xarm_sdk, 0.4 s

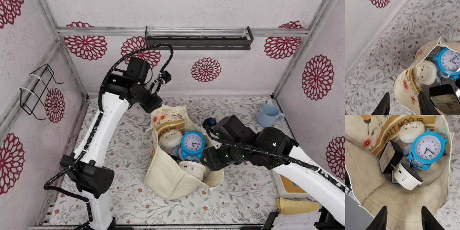R 190 -64 287, 33 39 -86, 50 -85 -19, 48. L 409 119 323, 49 -36 -80, -75 -63 -18, 42. Camera -128 62 891, 64 -1 -77, -1 -100 0
right.set_servo_cartesian([189.7, -63.9, 286.9, -167.5, -28.2, 24.5])
right.set_gripper_position(431)
left.set_servo_cartesian([409.4, 118.9, 323.3, -167.1, -35.3, -57.5])
left.set_gripper_position(376)

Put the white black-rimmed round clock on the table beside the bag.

right.set_servo_cartesian([202.4, -43.6, 218.4, -181.0, -8.9, 63.6])
right.set_gripper_position(444)
left.set_servo_cartesian([410.5, 118.6, 321.3, -167.3, -35.1, -57.2])
left.set_gripper_position(375)
